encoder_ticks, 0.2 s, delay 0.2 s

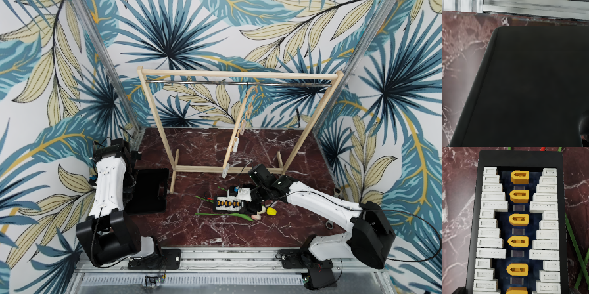R joints 43 79 52 -37 -24 -40, 188 -41 120, 1 56 -83, 100 -3 -1, 68. L joints 19 81 76 -82 -13 -77, 215 416 186, -5 23 -97, 100 9 -3, 77. Camera -106 59 879, 62 -2 -78, -1 -100 2
2534,2950,2642,1629,1780,1588,68,2263,2965,2907,1114,1901,1176,77

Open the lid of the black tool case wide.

2534,2950,2642,1629,1780,1588,58,2479,3057,3037,1047,2050,1381,69
